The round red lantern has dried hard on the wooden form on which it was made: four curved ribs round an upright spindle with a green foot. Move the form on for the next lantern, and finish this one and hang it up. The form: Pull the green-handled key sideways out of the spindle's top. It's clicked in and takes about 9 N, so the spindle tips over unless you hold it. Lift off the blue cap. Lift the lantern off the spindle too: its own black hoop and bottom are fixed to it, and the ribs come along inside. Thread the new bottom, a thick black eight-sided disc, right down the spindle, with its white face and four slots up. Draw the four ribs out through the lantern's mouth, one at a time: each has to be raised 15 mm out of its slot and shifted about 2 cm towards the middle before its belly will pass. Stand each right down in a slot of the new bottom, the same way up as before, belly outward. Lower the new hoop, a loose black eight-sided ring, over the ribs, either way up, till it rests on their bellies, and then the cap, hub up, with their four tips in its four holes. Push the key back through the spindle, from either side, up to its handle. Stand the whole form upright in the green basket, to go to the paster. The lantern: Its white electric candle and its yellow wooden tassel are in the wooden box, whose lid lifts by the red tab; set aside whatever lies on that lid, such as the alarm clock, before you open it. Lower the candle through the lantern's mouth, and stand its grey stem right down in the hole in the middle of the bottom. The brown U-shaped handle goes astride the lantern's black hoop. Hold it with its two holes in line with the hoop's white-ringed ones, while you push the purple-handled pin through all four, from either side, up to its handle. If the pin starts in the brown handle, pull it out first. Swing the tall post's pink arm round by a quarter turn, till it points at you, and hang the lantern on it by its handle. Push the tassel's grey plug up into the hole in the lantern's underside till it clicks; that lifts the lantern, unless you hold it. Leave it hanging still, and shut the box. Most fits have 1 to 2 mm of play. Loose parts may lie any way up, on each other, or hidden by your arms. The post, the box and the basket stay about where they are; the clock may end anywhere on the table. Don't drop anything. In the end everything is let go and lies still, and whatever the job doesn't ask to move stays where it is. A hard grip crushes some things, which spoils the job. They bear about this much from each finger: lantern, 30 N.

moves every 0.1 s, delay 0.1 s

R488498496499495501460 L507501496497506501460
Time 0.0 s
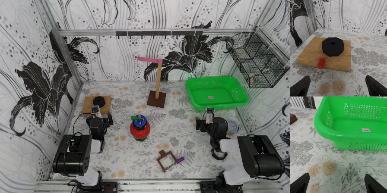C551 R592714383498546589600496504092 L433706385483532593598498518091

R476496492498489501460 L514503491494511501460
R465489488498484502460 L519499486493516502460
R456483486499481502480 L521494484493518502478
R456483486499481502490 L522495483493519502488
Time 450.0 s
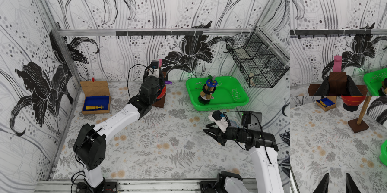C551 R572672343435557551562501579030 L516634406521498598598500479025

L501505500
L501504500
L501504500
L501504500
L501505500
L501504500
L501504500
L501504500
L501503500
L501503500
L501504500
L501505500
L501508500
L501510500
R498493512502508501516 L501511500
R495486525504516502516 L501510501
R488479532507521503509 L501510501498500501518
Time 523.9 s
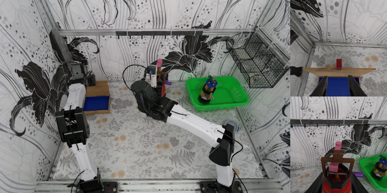C551 R512632389522511597597501477046 L416678432495563578600501505033

L500498500
L500498500
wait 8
L501505508
L502510515
L502511516
L502521517
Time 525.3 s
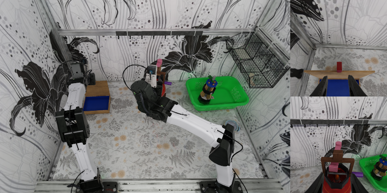C551 R512632389522511597597501477046 L415675435495559580600502505033

L501530515497500499500
L500531515497500499500
L500527514
L501521512
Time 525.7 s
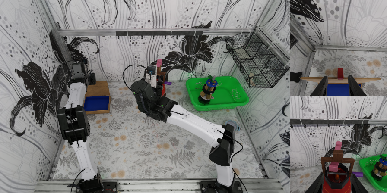C551 R512632389522511597597501477046 L415680437495560580600502505033

L502518511
L502519510
L502522510
L502525511497499499500
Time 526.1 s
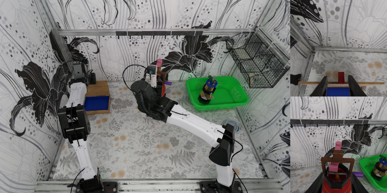C551 R512632389522511597597501477046 L414681439495559580600502505033

L502524509496499499500
L502521507497499499500
L503518505497499499500
L503517504497499499500
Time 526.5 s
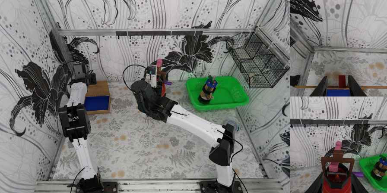C551 R512632389522511597597501477046 L414683441495560580600501505033

L503517504497500499500
L503517504497500499500
L503516504497500500500
L503512502
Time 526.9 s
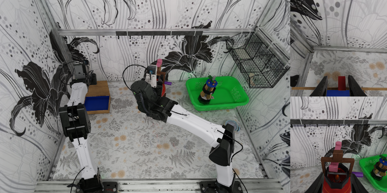C551 R512632389522511597597501477046 L414686441496561579600501505033

L501504501
hold
L498498500
L498499499
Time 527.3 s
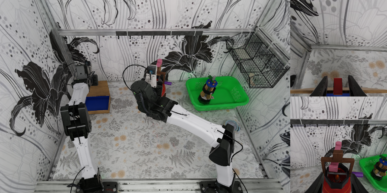C551 R512632389522511597597501477046 L415687442496562579600501504033

L498500499
L498500499
hold
L499500499500499500495
L500500499500500500495
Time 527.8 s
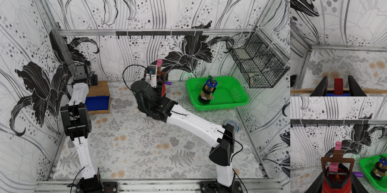C551 R512632389522511597597501477046 L415687442496562578600501505032

L500500499500500500495
L500500499500500499495
L501500499500500499495
L501500499500500500495
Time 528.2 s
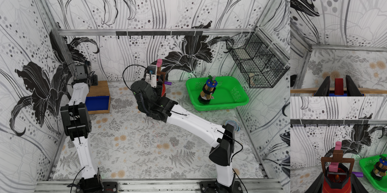C551 R512632389522511597597501477046 L415687442495562578600501505023

L501500499500500500495
L501500499500500500495
L500500499500500500495
L500500499500500500495
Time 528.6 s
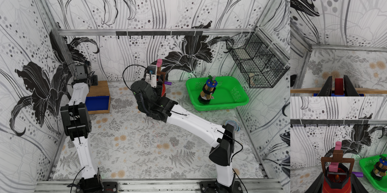C551 R512632389522511597597501477046 L415687442495562578600501505016

L500500499500500500495
L500500499500500500495
L500500499500500500495
L500500499500500500495
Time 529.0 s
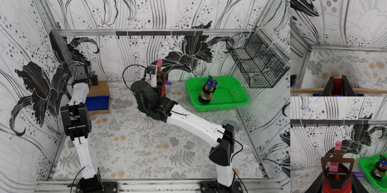C551 R512632389522511597597501477046 L416687442496562579600500505012

L500500499499501500495
L500500499499501500509
hold
L500496491503501501500
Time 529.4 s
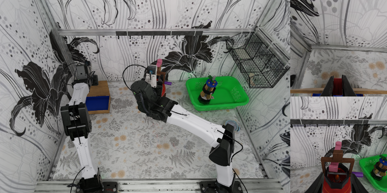C551 R512632389522511597597501477046 L416687442496562579600500505012

L500491483507501502500
L500492472509501502500
L501493467509501501500
L501496466509501501500
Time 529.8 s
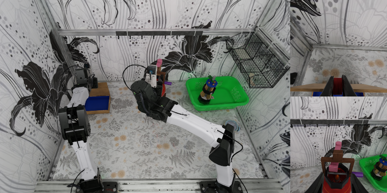C551 R512632389522511597597501477046 L416687435495557582600501506012

L501498467510501501500
L501501468510501501500
L501503469510501501500
L500505472511501502500
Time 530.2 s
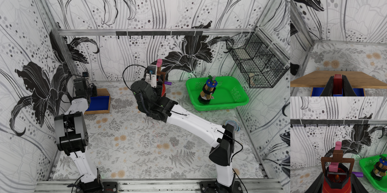C551 R512632389522511597597501477046 L417689423494551586600501506012

L500506473511501502500
L500509475512502502500
L500511476512502502500
L500514478512501502500
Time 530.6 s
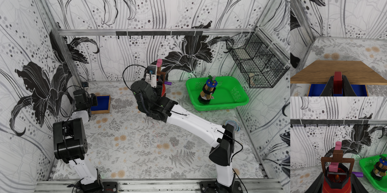C551 R512632389522511597597501477046 L417695412494545589600500506012

L500516480511501502500
L499517483512501502500
L499519486512501503500
L498523490512501502500
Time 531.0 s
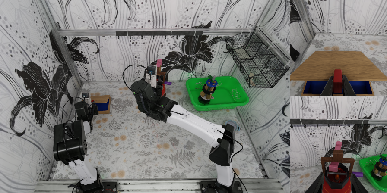C551 R512632389522511597597501477046 L418703403494538592600500506012

L498526492510501502500
L498520495507501502500
L498517497505501502500
L498513499505501502500
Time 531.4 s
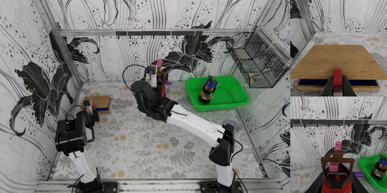C551 R512632389522511597597501477046 L418711400494530595600501506012

L498515499504501501500
L498516499
L499516499
L499517498
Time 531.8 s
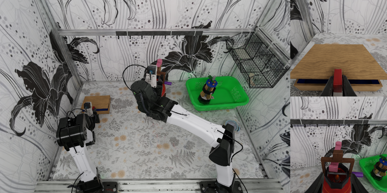C551 R512632389522511597597501477046 L418714399494525597600501506012

L499518498
L499520497
L499522497496500499500
L500520497496500499500
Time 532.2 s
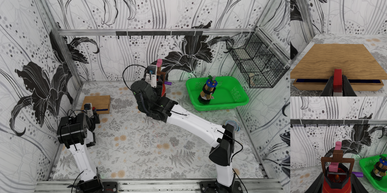C551 R512632389522511597597501477046 L418715399494523597600501506012

L500519497495500499500
L499518497495500499500
L499518498495500499500
L500518498495500499500
L500517498495500500500
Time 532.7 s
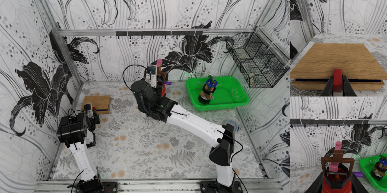C551 R512632389522511597597501477046 L418716399494523597600501506012

L500515498496500500500
L499509499
L499505499
L499502500
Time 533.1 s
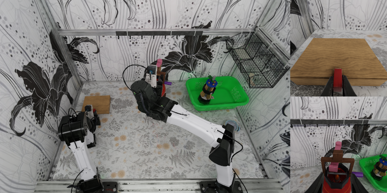C551 R512632389522511597597501477046 L418719399494526597600501506012

hold
hold
hold
L499500500499500500520
L500500500499500500520
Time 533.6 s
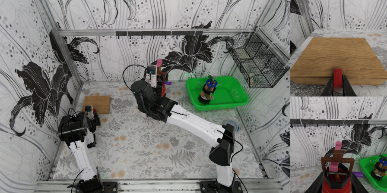C551 R512632389522511597597501477046 L418720398494527596600501506016

L500497501501500500512
L500493502503500500500
L500491503504500500500
L500491503504500500500
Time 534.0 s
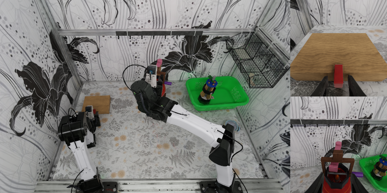C551 R512632389522511597597501477046 L418722398494530595600502506032

L501488496503500499500
L502487488
L503481478
L503473472501501499500
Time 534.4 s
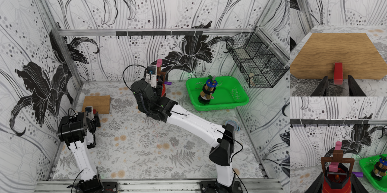C551 R512632389522511597597501477046 L418722396494530595600502506032

L502465474503501500500
L502467477503501500500
L504483484
L504497490
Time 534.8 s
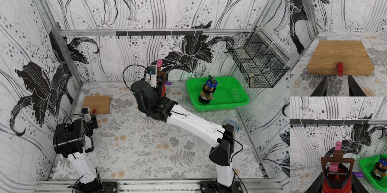C551 R512632389522511597597501477046 L417710388493525597600502507032

L504504494497501499500
L503504495
L503503496
L503501496
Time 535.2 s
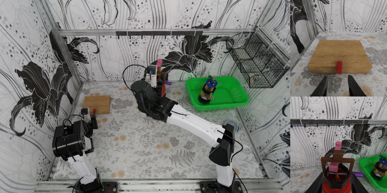C551 R512632389522511597597501477046 L418711387493526596600501506032

L502499497
L502498499
L501498500
hold
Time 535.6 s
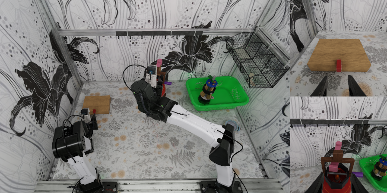C551 R512632389522511597597501477046 L418711386494527596600501506032

hold
hold
hold
hold
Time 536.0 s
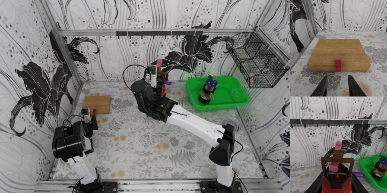C551 R512632389522511597597501477046 L418711386494527596600501506032

hold
hold
hold
hold
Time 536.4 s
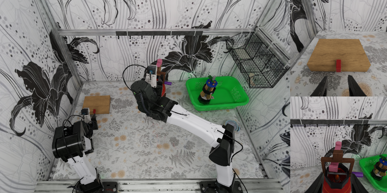C551 R512632389522511597597501477046 L418711386494527596600501506032

hold
hold
hold
hold
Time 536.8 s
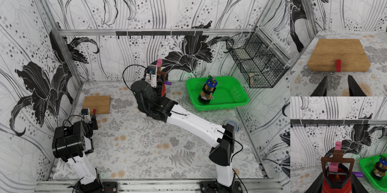C551 R512632389522511597597501477046 L418711386494527596600501506032

done
